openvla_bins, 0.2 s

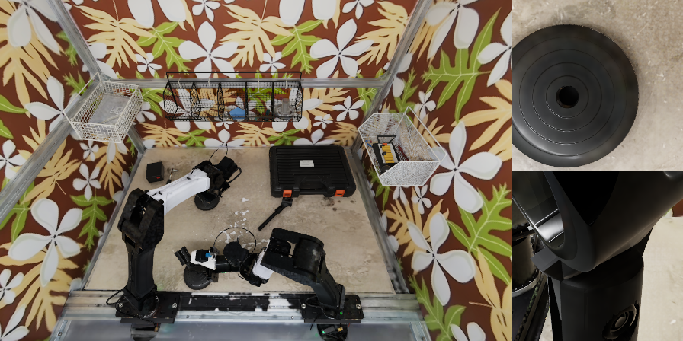R -220 327 757, -98 14 13, -3 -79 61, 15. L -184 95 941, -24 29 93, 72 -59 37, 79. Camera 889, -2 -62 -79

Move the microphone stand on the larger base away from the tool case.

128 128 129 127 129 129 0 127 126 132 129 124 127 225
